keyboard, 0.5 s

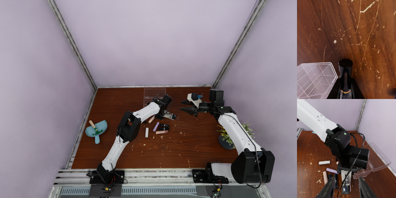R 190 600 441, -91 28 31, 28 -16 95, 40. L 85 854 535, 12 94 32, -33 34 -88, 18. Camera 872, -1 77 64, 100 2 0

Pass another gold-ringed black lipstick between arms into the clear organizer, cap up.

L> a5 r63 s8 k1 e1 l5 x18
